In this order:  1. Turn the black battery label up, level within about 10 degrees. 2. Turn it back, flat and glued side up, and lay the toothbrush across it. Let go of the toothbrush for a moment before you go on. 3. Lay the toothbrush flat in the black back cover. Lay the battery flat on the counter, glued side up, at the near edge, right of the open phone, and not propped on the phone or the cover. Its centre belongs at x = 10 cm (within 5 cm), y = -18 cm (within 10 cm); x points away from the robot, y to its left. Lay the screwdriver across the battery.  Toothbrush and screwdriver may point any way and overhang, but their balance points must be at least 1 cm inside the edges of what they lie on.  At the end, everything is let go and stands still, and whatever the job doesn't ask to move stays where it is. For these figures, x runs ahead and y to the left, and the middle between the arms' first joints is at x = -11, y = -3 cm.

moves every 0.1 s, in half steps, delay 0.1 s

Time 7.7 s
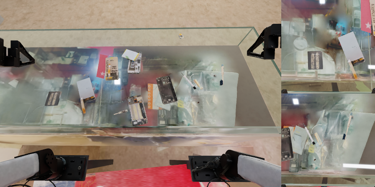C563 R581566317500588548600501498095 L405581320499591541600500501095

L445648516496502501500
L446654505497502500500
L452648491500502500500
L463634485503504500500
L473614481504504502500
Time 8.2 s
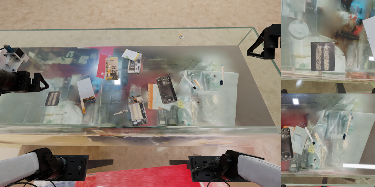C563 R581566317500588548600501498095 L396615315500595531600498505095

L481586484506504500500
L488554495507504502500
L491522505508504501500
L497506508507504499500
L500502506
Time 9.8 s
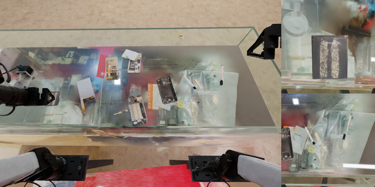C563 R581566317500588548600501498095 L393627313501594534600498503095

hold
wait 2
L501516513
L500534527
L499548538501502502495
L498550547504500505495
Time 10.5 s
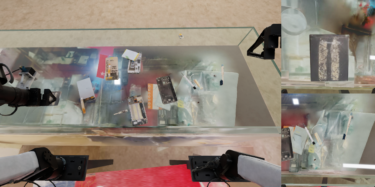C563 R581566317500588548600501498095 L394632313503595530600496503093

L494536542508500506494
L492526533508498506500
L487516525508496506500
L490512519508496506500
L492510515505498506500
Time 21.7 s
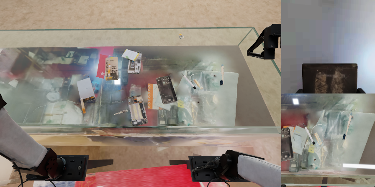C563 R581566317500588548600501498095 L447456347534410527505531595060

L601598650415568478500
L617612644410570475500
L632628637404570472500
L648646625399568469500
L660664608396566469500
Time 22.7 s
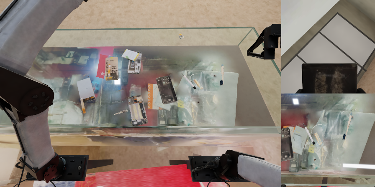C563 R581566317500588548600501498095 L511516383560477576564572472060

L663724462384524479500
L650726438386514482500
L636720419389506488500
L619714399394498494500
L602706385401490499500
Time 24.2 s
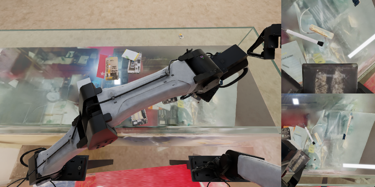C563 R581566317500588548600501498095 L554615314534588534577494437060

L476562436483474520500
L478552450488478516500
L483548465491482514500
L487542479494486511500
L492538491495490510500
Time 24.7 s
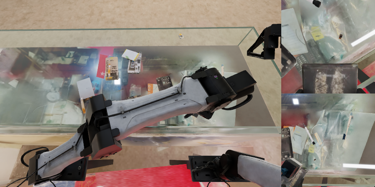C563 R581566317500588548600501498095 L550621302520594529585499447060

L496536498495492507500
L501528502497494503500
L504520502
L505516503
L505516503
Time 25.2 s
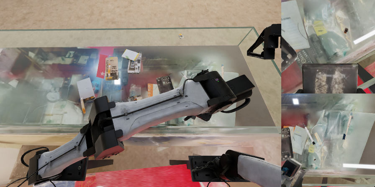C563 R581566317500588548600501498095 L549623301516594528586501449060

L505516503
L505514503
L504508502
L504502502
hold
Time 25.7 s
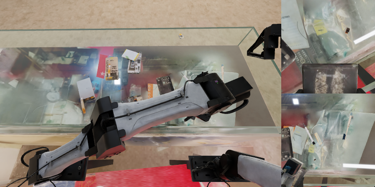C563 R581566317500588548600501498095 L550626301516595528587500450060

hold
hold
hold
hold
hold
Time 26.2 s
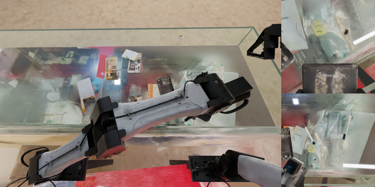C563 R581566317500588548600501498095 L550626301516595528587500450060

L499496498
L502494499
L502494499
L502492499
L502492499
L501520502
L501546502
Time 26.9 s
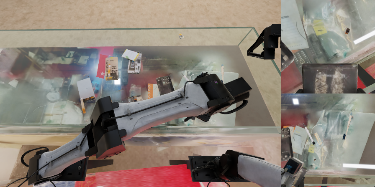C563 R581566317500588548600501498095 L550627301516595528587501450060

L500566500
L508556501503502495500
L520524504505502488500
L522510507504502486500
L515508505503502492500
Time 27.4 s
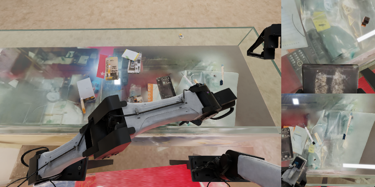C563 R581566317500588548600501498095 L548640301514595528587502450061

L510508502
L504508499
L500510497
L497510497500500500517
L497510497498500501517
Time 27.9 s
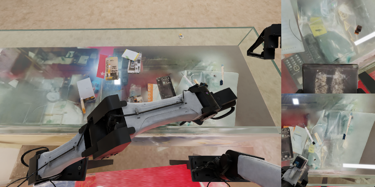C563 R581566317500588548600501498095 L550640302516594529587501450063

L497506497498502501510
L496506495
L496506495
L496506495
L495506497
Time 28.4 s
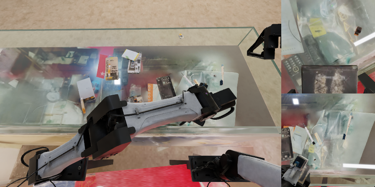C563 R581566317500588548600501498095 L550640302517594529587500450077

L495506497
L496476495
L496448495
L480424501498498501500
L468410509
L455416510500494497500
L438420517502492496500
L429426528503488492500
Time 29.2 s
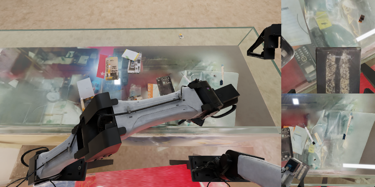C563 R581566317500588548600501498095 L544632300513596527586502449077

L420440533503486492500
L454450529505490490500
R508526512496502501490 L462452530507490486500
R517552525493506501490 L457456527507492486500
R524574537490508501494 L434456528506490489500
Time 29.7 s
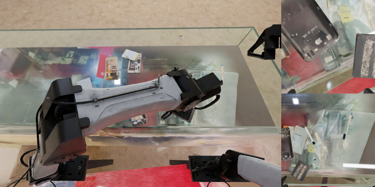C563 R581569317499589546600502498085 L527627302509596526589504455077

R522556534493506501500 L455450531506490489500
R526552539496508498489 L461446534508490485500
R528552542496510498490 L454452529507492486500
R531570545493512498495 L431458528505490490500
R527556537494510500500 L453458528505492490500
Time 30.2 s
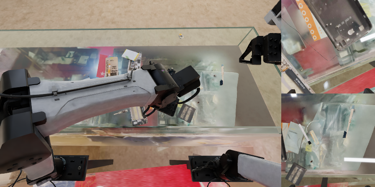C563 R584581322499591540600502496075 L515623305509596526591503460077

R529556536494512500489 L455456528506492489500
R530556540496512498489 L450460525508492491500
R532572543493512498494 L430462526505490493500
R526560533493510498500 L450460528506492492500
R529560533494512500490 L450458528506492492500
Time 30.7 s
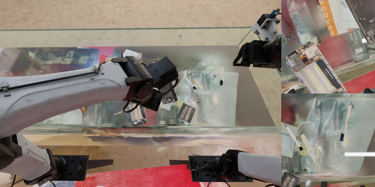C563 R588593328501594534600503491064 L501619308508596527594502465077

R530558538496512498490 L443462523505492493500
R534572542492512499494 L425464523503490495500
R526562530492510499500 L446464523506492495500
R526562530492510499489 L445464522506494495500
R528562532493512498490 L440468520505494496500
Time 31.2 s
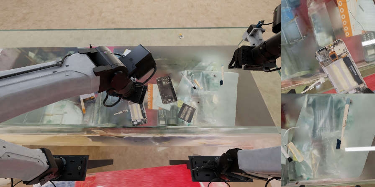C563 R592605334502596528599502487052 L488615312508596528596501471077

R531570536490512498495 L428468520503492497500
R526562527492512499500 L442468521505492496500
R525550523493510498489 L453468517505496496500
R524536524497510497489 L462474512503498497500
R522536523496510498494 L461478513
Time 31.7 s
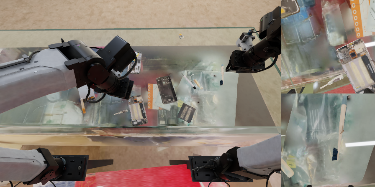C563 R595616339502597523598502482037 L477612314507596528597500475077

R521534521496508498500 L464478513503496497500
R520526520497508497500 L471478512503496497500
R519516518500506497500 L477478510505496496500
R517514517500506497500 L481478509505498496500
R517514517499506498500 L481480509505498496500
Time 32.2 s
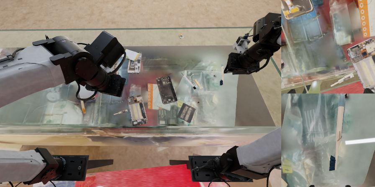C563 R597623341503598520598501480034 L470611316507596528597500477077

R517516517499506498500 L482478510506496498500
R516516515496506498500 L481480511506496498500
R515512511499506498500 L487480509
R512506508 L491482508
R510504505 L497482508
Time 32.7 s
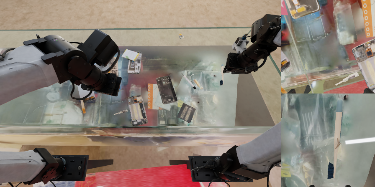C563 R598625343503598519598501479034 L468610316506596528597500478077

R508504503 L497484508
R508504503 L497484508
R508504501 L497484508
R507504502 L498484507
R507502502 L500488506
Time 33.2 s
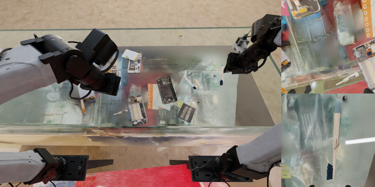C563 R599625343504598519597501478034 L467609316507596529598500478077

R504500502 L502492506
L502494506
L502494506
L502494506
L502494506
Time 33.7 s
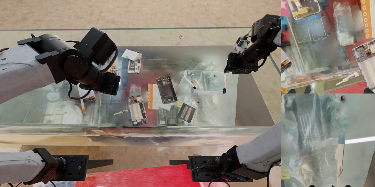C563 R600626344504598519597500477034 L467608316507595530598499478077

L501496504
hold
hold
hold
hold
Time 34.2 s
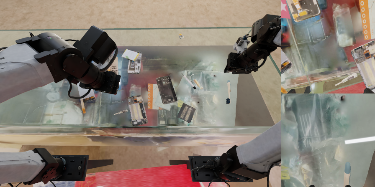C563 R600626344504598519597500477034 L467608317508595530598499478077

hold
R502500469
R504500441
R504500438
R503488434502500499500
R502484445506496498500
R499490438
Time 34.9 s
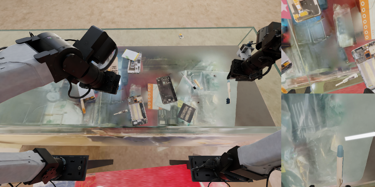C563 R601627334504599517596500474034 L467608317507595531598499478077

R499494456
R498494467504496499500
R496496471503494500500
R497496466
R497494469
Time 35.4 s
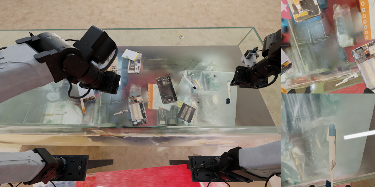C563 R602626326505598517596499473034 L467608317507595531598499478077

R494494471
R492496472
R492498472503496500500
R493498474
R492498478
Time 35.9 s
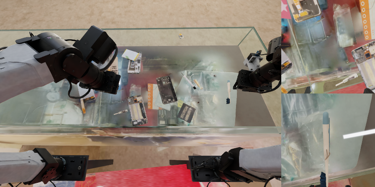C563 R603626322506598516596499473034 L467608317507595531598499478077

R493496485504496502500
R492498491504494502500
R492498494504494502500
R490498495504494502500
R489498494504496502500
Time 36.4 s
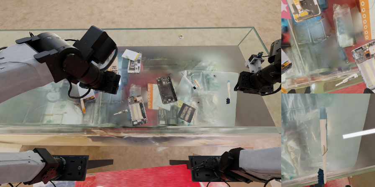C563 R604626320506598517596499473034 L467608317507595531598499478077

R489498494
R490498495
R494498500
hold
hold
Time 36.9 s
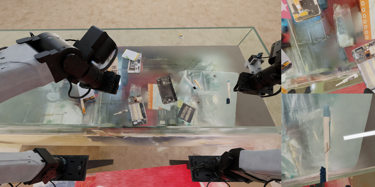C563 R602625319505598519597500474034 L467608317507595530598499478077

hold
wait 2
R505516515
R506534529
R511552540
R512566548
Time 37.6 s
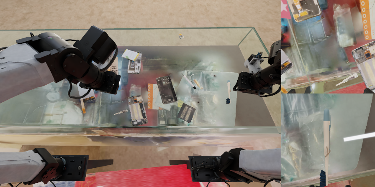C563 R603627321505598520597500474034 L467608317507595530598499478077

R508564540
R506554534
R505542524
R503542513
R500536506
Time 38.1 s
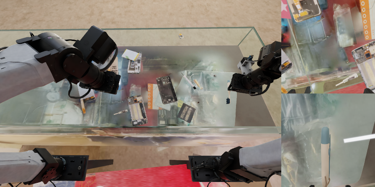C563 R605636326505598520597500475034 L467608317507595530598499478077

R497528503496504501500
R497520503496504501500
R497518500496504501500
R496520498494504502494
R497520497494504502494
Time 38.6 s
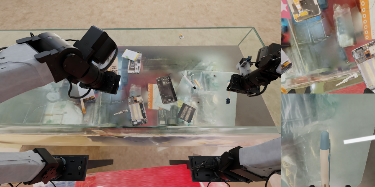C563 R605638327506598521597500475031 L467608317507595530598499478077

R497518497494504502488
R499508498497502500488
R501502502499502498488
R501498502499500498490
R503498500500500500491
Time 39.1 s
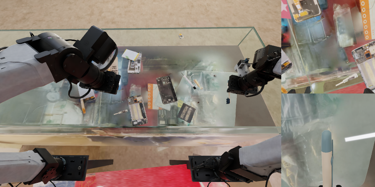C563 R604641327504598519596501473010 L467608317507595530598499478077

R503498500500500500494
R503498500500500500495
R503498500500500500495
R503498500500500500495
R503480500500500500504
R503462500
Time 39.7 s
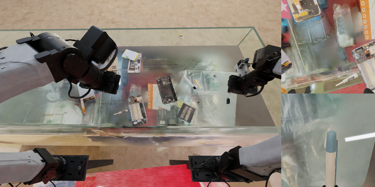C563 R604641327504598518596501473008 L467608317507595530598499478077

R501436502
R501416502
R499428498
R499448496
R496474490
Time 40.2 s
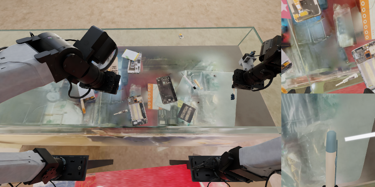C563 R605631328504598519596501473008 L467608317507595530598499478077

R496484490
R499482496
R500482497
R503482500
R501484502
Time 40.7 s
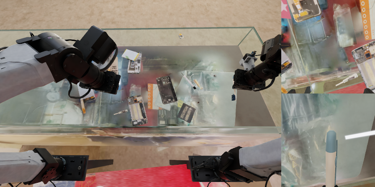C563 R604630327504598517596501473008 L467608317507595530598499478077

R501492502
hold
hold
hold
R474494491500502500500
R446486478500506500500
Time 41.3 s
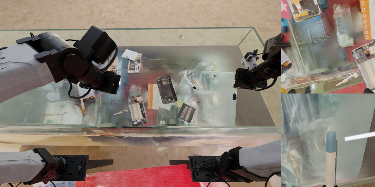C563 R604629327504598518596501473008 L467608317507595530598499478077

R427482468499510498500
R415486457497514500500
R418494452496518501500
R424500449493520501500
R424504449493520501500
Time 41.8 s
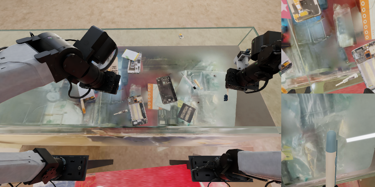C563 R588623322506598521596500471008 L467608317507595530598499478077

R426506451493522501500
R427510449493522501500
R427514449493524501500
R429518448494524500500
R430522450493524498500
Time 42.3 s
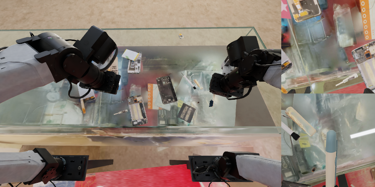C563 R573622315506598520594501466008 L467608317507595530598499478077

R433526450493526498500
R435530453495526497500
R438532453496526495500
R445544455496526495500
R450556461499526496500
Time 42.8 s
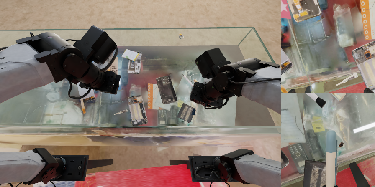C563 R556625307507598518591501460008 L467608317507595530598499478077

R473548475499522496500
R494556490499518496500
R506562500500514494500
R510564499499510493500
R510558499499508493500
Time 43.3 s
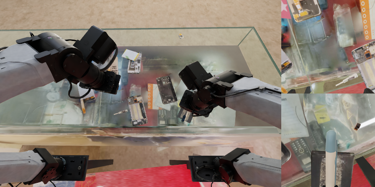C563 R550633303508598517588501453008 L467608317507595530598499478077

R510536505502506496500
R508524503502504496500
R510520499500504494500
R510518494498502494500
R512520492496504493521
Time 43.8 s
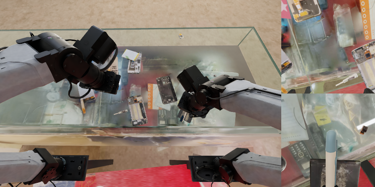C563 R549637304508598518587502452008 L467608317507595530598499478077

R513520491496504493521
R512516492496502493514
R509510495
R504504499
hold
